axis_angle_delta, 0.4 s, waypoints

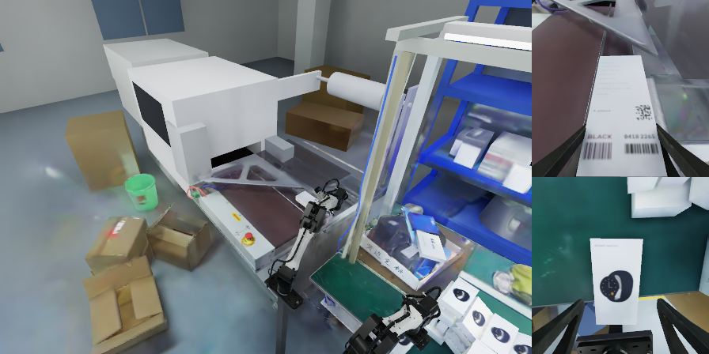R 203 -265 83, 26 -3 -97, -10 -99 1, 94. L 494 468 116, 8 82 -57, 100 -8 3, 81. Camera -572 -286 1244, 53 61 -59, 75 -66 0

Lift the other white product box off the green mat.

right position: 0.8 0.4 -0.9; rotation: -0.01 -0.75 -0.66 2.2; gripper: 9.4
left position: 0.5 0.4 -2.1; rotation: -0.87 -0.29 -0.39 3.0; gripper: 5.8
